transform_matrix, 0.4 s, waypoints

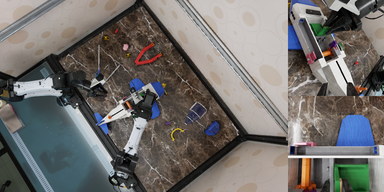R 325 -2 127, 2 51 -86, 100 -8 -2, 16. L 194 125 204, 47 -76 -45, -50 -65 57, 24. Camera 262 -157 1346, 9 12 -99, 81 -59 0
right matrix: 0.076 0.997 0.023 0.325 0.855 -0.077 0.512 -0.002 0.513 -0.019 -0.858 0.127; gripper: 0.016
left matrix: 0.728 -0.501 0.467 0.194 0.041 -0.649 -0.760 0.125 0.684 0.572 -0.452 0.204; gripper: 0.024

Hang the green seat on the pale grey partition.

right matrix: 0.077 0.997 0.021 0.322 0.857 -0.077 0.510 -0.022 0.510 -0.022 -0.860 0.161; gripper: 0.015
left matrix: 0.727 -0.502 0.468 0.194 0.042 -0.649 -0.760 0.125 0.685 0.572 -0.451 0.204; gripper: 0.023
